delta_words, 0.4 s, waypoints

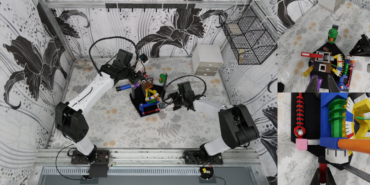R 166 839 441, -52 77 37, -23 -55 80, 11. L 7 653 502, 57 70 42, 59 1 -81, 16. Camera 903, -1 86 52, 100 1 0

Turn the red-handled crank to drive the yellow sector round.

R left 2 up 32 away 5 tipaway 6 tipleft 3 close 11 L right 0 open 1
